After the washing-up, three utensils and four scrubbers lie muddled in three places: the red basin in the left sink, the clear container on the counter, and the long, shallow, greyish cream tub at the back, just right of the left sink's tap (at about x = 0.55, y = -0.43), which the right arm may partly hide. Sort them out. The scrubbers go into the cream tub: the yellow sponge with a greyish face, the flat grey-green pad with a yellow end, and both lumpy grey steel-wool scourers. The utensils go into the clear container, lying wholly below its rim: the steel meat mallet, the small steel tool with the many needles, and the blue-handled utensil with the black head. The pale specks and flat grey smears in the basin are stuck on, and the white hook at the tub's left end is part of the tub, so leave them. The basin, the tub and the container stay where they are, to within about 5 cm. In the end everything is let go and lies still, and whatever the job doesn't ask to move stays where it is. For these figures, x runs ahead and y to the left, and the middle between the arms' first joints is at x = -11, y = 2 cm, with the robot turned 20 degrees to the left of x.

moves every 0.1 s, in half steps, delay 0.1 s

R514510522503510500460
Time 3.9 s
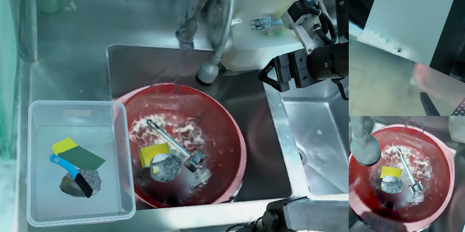C557 R592640363477588541588500548092 L411644261480590539587498550092

R530522542506522498460
R544532560509532498460
R550536565507538499477
R548530556506534501489
R548532556507534502500
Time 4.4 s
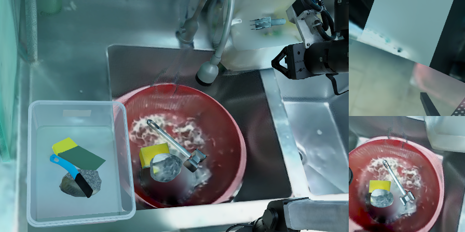C557 R598645372484586549593498536031 L411644261480590539587498550092

R549532560510536503500
R545530551508532501500
R548532552507534502500
R551532559511536504500
R545528549508532504500
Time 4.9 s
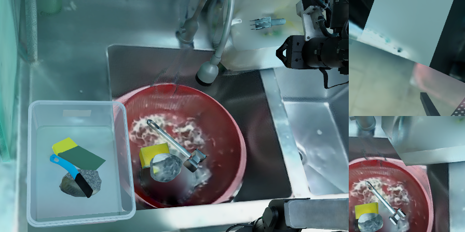C557 R606650385493581558598497517031 L411644261480590539587498550092

R547534547506532505500
R546530550511532504500
R543526545509528505500
R538526536506526505500
R534520534506524505500
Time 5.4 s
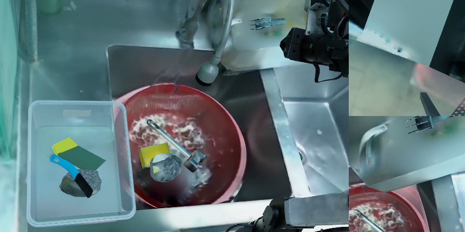C557 R613656396501576565600499500031 L411644261480590539587498550092

R533520530506522505500
R530518525505520504500
R525514519504516502500
R522512516504514502500
R521512514504512502500
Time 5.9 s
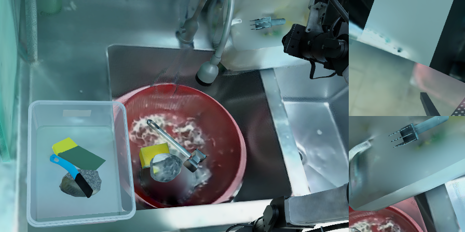C557 R617659401506573568599501490031 L411644261480590539587498550092

R521512514504512502500
R519512515504512502500
R522512516502512503500
R520510513502512503500
R516508508501510502500
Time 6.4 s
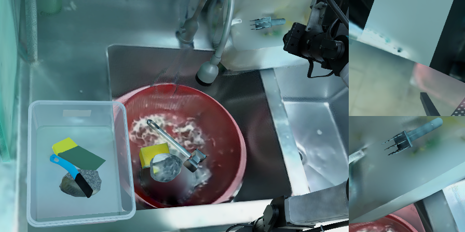C557 R619660404508572569599502486031 L411644261480590539587498550092

R511504504501506502500
R511504504
R510504503
R510504503
R507504502
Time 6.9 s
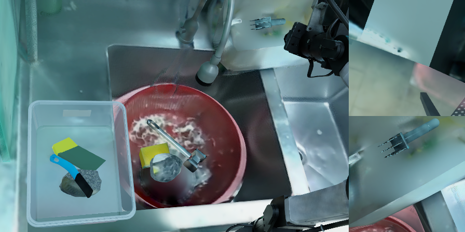C557 R620661404509571570599503484031 L411644261480590539587498550092

R504504502
R504502502
hold
hold
hold
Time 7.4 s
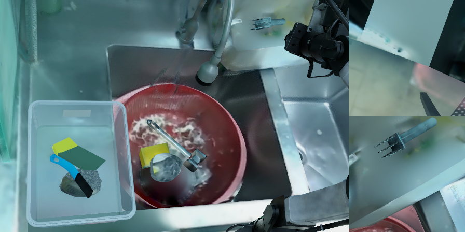C557 R620661405510571569598503483031 L411644261480590539587498550092

hold
R501510517496512505500
R501520537496524511500
R501522557495536516500
R500506566499542518500
R495494569503546518500
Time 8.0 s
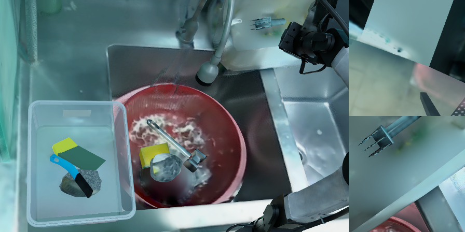C557 R622669410515577562595506469031 L411644261480590539587498550092

R495494569505548516500
R497496571505550516500
R498498570505550516500
R497498571508550514500
R495494565510548513500
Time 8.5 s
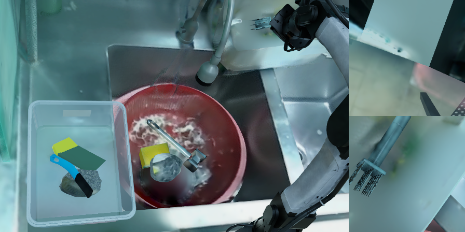C557 R623675423526581553580512442031 L411644261480590539587498550092

R494488550509538508500
R493484543511532507500
R495482539511526504500
R493484536511524504500
R490488530510520503500
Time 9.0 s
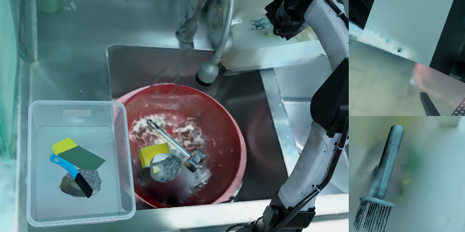C557 R624678431533582547564517425031 L411644261480590539587498550092

R488486524507514502500
R487484523506512501500
R488482524507510499500
R490484526507510499500
R488488524506512501500
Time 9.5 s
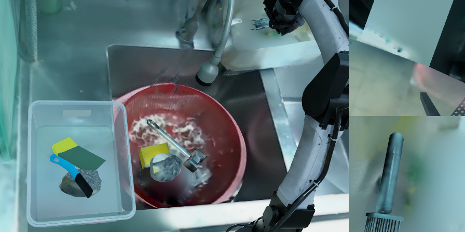C557 R624679435537582544556519419031 L411644261480590539587498550092

R489486519506508501500
R488484514507504499500
R486480508
R486480508
R486480508
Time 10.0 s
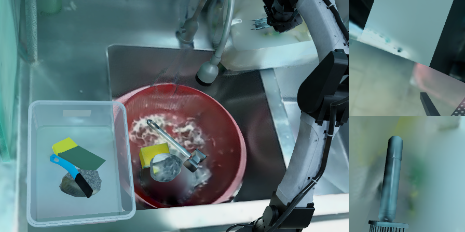C557 R625680437538582543551520416030 L411644261480590539587498550092

R486480508
R488482507
R494488505
hold
hold
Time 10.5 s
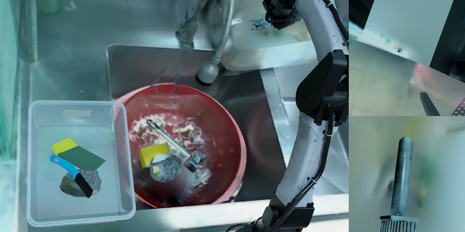C557 R623677438538581545552522418030 L411644261480590539587498550092

R502504499
R502504499
R502504499
R502504499
R500504500
R500504500
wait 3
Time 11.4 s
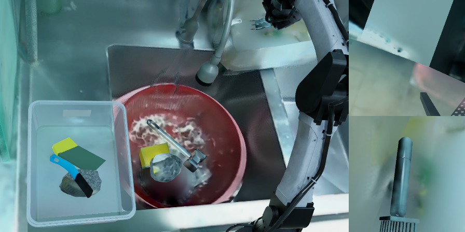C557 R623677438538581545552521417030 L411644261480590539587498550092

hold
R512520516499502508500
R524542532498504517500
R527562542496504521500
R531568537496504521500
R524554532499504518500
R510526523502500516500
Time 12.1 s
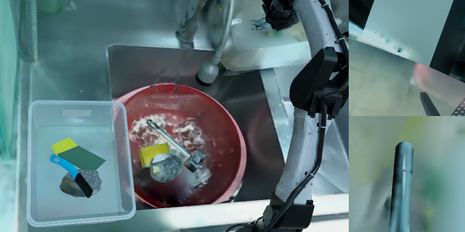C557 R627687444534584541549522415030 L411644261480590539587498550092

R504516522504500512500
R503514520503500510500
R507520519502500509500
R511524514502500509500
R513520510501500507500
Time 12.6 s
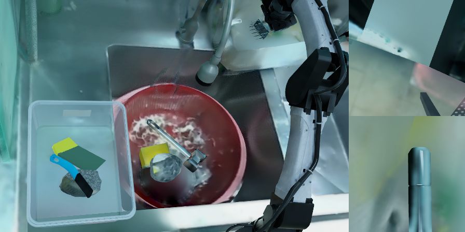C557 R628692447530586542547524415030 L411644261480590539587498550092

R511516511502500506500
R509518511
R507520512
R508524514
R507524509
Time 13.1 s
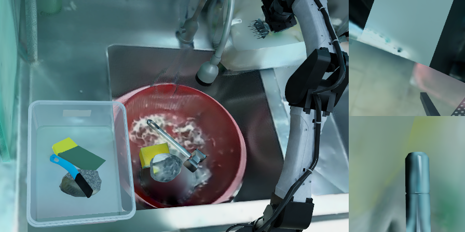C557 R630693449530585542547526415030 L411644261480590539587498550092

R506524505
R505524504
R505524504496500505500
R505524504496500505500
R504524499496500505500
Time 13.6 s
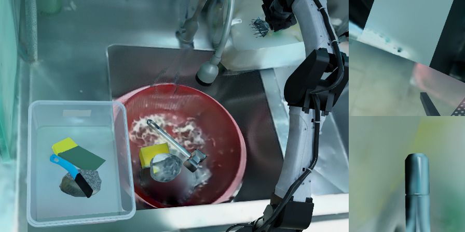C557 R630694450530585543546527415030 L411644261480590539587498550092

R500516497
R496498498
R496492498
R496492498
R496492498
R496492498
R496492498
R496492498
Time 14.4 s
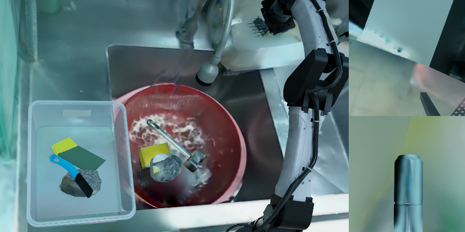C557 R631698450528587541545526415030 L411644261480590539587498550092

R499490498
R499490498
R500490500
R500492500
R502490499
R502492499
R500492500
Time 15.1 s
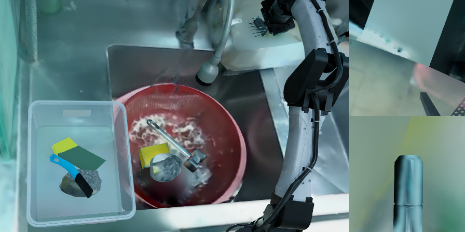C557 R631698450528587541545526415030 L411644261480590539587498550092

R500492500
R501492502
R500492500
R500492500
R500492500502500499470
R501492502502500499470
R501494502502500499482
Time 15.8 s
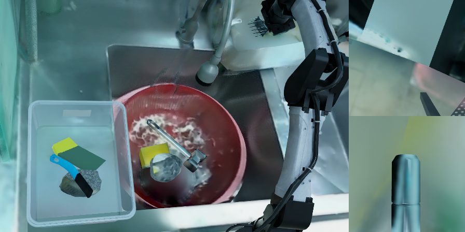C557 R631698449528587541545526415019 L411644261480590539587498550092

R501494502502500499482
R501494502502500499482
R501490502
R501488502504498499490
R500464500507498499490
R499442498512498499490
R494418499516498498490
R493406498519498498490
